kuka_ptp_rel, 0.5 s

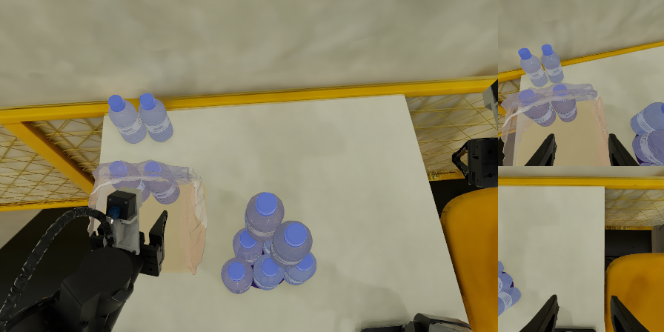R joints -13 77 97 -84 -6 -11, 273 -353 307, 46 0 -89, 0 -100 0, 51. L joints -47 44 42 -30 -27 -15, 240 169 237, 85 -23 -47, -27 -96 -1, 51. Camera 68 14 821, 39 -3 -92, -7 -100 0

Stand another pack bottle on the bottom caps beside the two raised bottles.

R: GRIP(51.8)
L: PTP_REL {A1 16.51, A2 -0.50, A3 -7.99, A4 9.44, A5 14.54, A6 7.61}
L: GRIP(51.9)
